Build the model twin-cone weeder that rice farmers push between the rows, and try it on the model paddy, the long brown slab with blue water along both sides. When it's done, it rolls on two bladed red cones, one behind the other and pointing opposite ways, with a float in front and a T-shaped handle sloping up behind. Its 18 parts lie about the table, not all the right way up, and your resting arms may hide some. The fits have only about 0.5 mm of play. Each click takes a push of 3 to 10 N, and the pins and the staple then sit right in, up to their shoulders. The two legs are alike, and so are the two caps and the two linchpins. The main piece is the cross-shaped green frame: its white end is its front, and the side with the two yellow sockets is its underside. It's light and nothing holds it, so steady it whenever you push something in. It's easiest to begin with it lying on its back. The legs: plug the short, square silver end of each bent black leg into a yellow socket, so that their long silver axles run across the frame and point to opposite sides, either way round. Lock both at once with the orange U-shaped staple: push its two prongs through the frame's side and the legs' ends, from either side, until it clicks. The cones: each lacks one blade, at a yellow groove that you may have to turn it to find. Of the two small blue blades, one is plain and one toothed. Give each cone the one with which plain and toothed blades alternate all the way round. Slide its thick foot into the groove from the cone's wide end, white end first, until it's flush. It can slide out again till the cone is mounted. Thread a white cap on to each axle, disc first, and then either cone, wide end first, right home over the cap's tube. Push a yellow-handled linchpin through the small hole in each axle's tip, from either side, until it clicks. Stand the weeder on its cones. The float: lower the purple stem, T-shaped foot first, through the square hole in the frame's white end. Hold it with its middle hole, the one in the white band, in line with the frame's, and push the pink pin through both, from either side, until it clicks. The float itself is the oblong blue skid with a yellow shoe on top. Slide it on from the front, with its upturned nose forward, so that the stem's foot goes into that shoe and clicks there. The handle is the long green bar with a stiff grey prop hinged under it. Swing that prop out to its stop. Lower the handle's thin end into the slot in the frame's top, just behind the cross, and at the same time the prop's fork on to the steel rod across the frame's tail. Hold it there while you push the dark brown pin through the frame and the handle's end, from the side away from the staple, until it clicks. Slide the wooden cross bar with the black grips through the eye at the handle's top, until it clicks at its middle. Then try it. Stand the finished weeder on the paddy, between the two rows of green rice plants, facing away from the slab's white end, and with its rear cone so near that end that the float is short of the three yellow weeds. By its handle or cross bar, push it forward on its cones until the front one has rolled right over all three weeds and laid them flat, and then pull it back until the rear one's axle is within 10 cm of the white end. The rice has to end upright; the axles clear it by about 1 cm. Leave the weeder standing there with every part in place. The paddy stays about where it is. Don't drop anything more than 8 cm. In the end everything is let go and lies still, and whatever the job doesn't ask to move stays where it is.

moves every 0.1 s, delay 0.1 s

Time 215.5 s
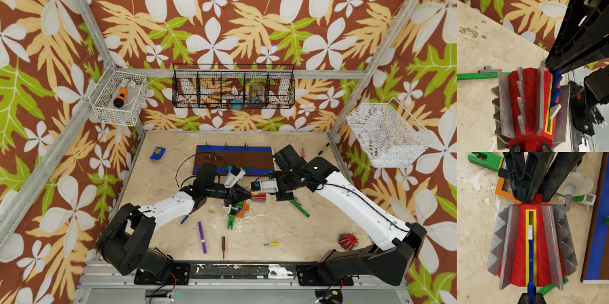C551 R539669337467592522488473595004 L522675336597526500513452413016

R493497501501498503497 L502499502
R493497501501498503497 L502499502
R493497501501498503497 L502499502
R493497501501498503497 L502499502
R496499500500499502514 L501498502
R499500500500500500508 L501498502
R502499500500500500505 L501499502
R506498499 L500498504
R509497499 L501498503
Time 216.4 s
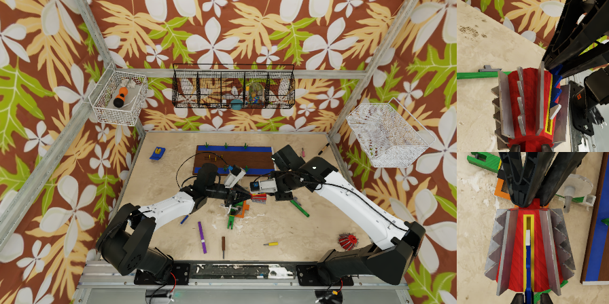C551 R538669337467592522488473595012 L522675336596526500513452413016

R512497500 L501498503
R514496499 L500498503
R513496498 L500498503
R512496497 L500498503
R511496497 L499499503
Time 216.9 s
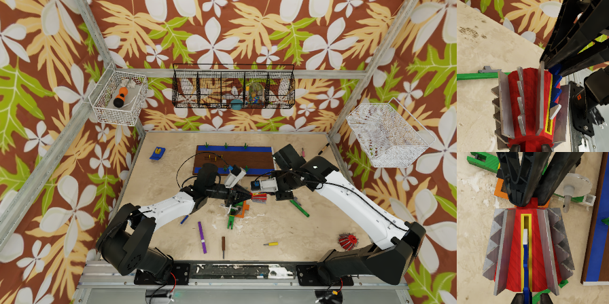C551 R539669337466592522488473596012 L523675336597526500513452413016

R511496497 L499499503
R511496497 L499499503
R511496497 L499499503
R511496497 L499499503
R510497497 L499499503
